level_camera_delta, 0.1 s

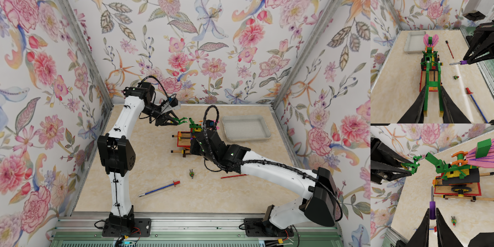R 39 644 429, -43 56 70, 86 49 13, 10. L -40 622 531, 82 57 -2, -2 0 -100, 25. Camera 876, 0 77 64, 100 -1 0

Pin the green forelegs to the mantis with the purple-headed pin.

R504500511497516501490 L510513510500498500489
